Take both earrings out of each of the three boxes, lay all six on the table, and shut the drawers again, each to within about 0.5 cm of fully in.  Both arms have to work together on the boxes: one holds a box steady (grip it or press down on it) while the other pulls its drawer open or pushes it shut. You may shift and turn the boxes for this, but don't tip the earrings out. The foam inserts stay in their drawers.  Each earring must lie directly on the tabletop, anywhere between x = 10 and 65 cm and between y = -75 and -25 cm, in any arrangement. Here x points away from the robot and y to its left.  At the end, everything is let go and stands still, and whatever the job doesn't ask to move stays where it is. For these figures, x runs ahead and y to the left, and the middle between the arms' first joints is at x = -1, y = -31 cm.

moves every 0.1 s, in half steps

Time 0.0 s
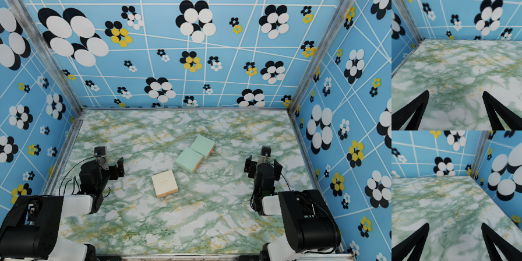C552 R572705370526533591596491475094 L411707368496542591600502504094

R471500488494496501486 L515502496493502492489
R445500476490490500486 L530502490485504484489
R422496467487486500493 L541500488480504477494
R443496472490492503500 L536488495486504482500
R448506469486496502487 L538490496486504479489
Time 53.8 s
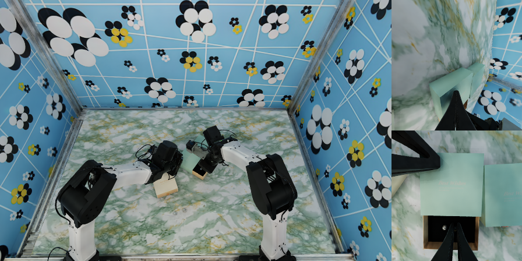C552 R509720368467593519553501585006 L485717377537568564537426557000

R500436503 L496510492
R499444504 L495512494
R502456501 L495510494
R500460503 L495510494
R498458506508500503500 L498510493
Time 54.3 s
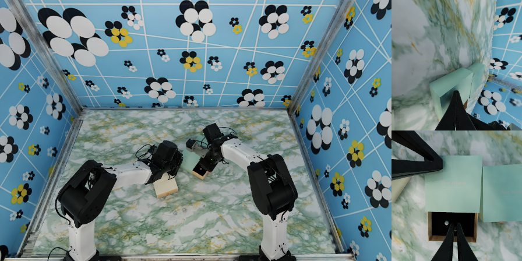C552 R509718368468593517553503585006 L485717377537568564537426557000

R498458509508500503500 L496510492
R498460509508500503500 L496510492
R497472508506500502500 L495510494
R500490503 L495510494
R503504500 L495512494
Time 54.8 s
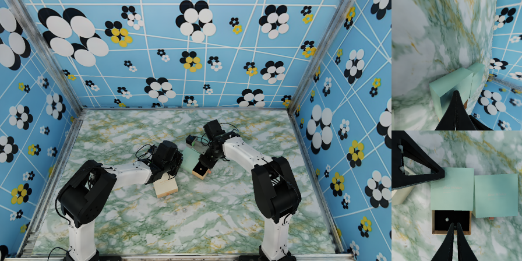C552 R509712369467592520553500585006 L485717377537568564537426557000

R502508497 L496512492
R501506498 L496510492
R501506498 L498510493
R501506498 L495512494
R501506498 L495510494
R501506498 L495510494
R500506500 L498510493
R501506498 L496510492
R500506500 L496510492
R529504494 L495510494
R558502489 L495510494
R578500486 L495510494
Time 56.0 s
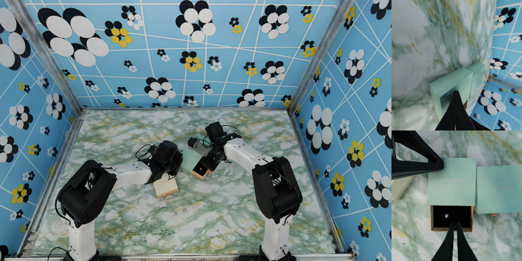C552 R511714367468593519553501585006 L485717377537568564537426557000

R582490491503502502500 L496512492
R568486493506498505500 L496510492
R544502491504494505500 L496512492
R526516495504492505500 L495510494
R510542497504494505500 L495510494
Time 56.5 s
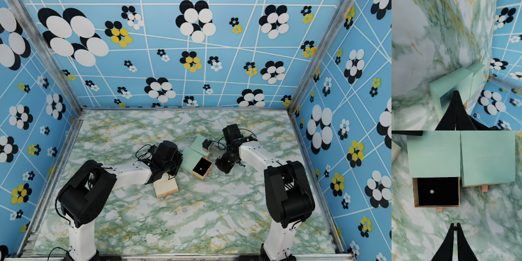C552 R526715366470593520556501583006 L485717377537568564537426557000

R502564501505494506500 L495510494
R498558503504496505500 L496512492
R496546509502496507500 L498510493
R496530509502496507500 L496510492
R497518508502496507500 L495510494
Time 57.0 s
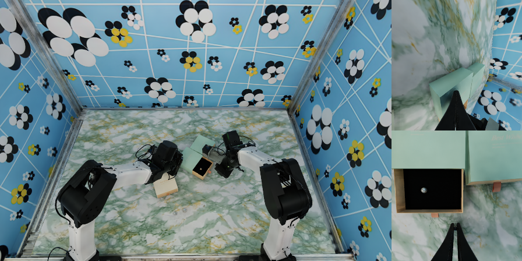C552 R526724365469593521554499584006 L485717377537568564537426557000

R499516502 L495510494
R500514500498498503518 L496510492
R500514497498498503518 L498510493
R501510496496498502510 L496512492
R501506496 L495510494
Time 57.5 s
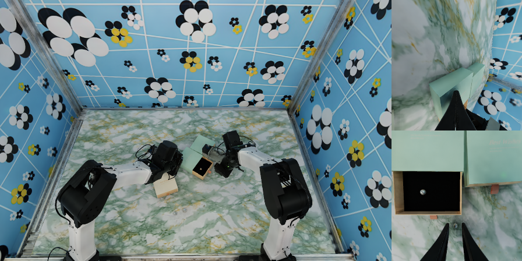C552 R526724366468592522554499584023 L485717377537568564537426557000

R501468496 L495510494
R501430496 L495510494
R497416498 L496510492
R492412501 L496510492
R484434495 L496510492
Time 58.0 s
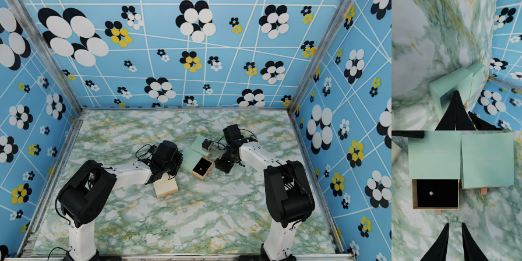C552 R526715367468592521554499584023 L485717377537568564537426557000

R477460490 L495510494
R447480488 L495510494
R423488490 L496510492
R425490496 L496512492
R434500501 L496510492
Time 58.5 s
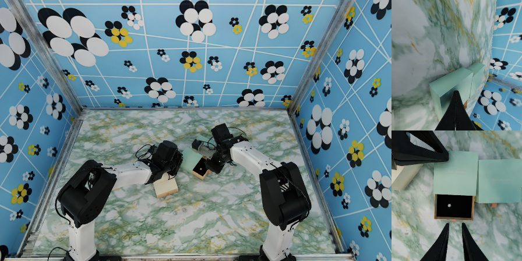C552 R515712364466592519550500586023 L485717377537568564537426557000

R450510507500508500500 L495510494
R454510511500508500500 L495510494
R465512514503508500500 L495510494
R474514515504506501500 L496510492
R486510515504506501500 L498510493
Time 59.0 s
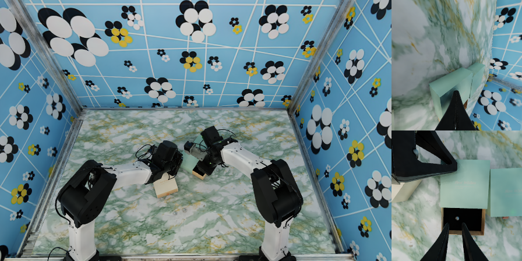C552 R507715363467592519552501585023 L485717377537568564537426557000

R490514513504506501500 L496512492
R494518508 L495510494
R496524505 L495510494
R499530502 L495512494
R499530502 L496510492
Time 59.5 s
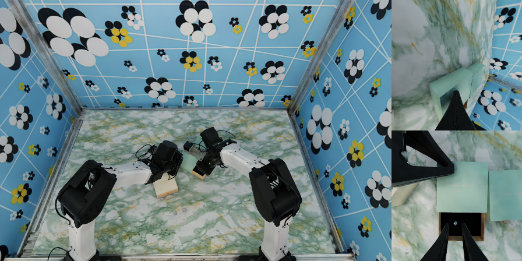C552 R507716364466592521553500585023 L485717377537568564537426557000

R497530500 L496510492
R497522500 L496510492
R497516500 L495510494
R497512500 L495510494
R498510499 L495510494
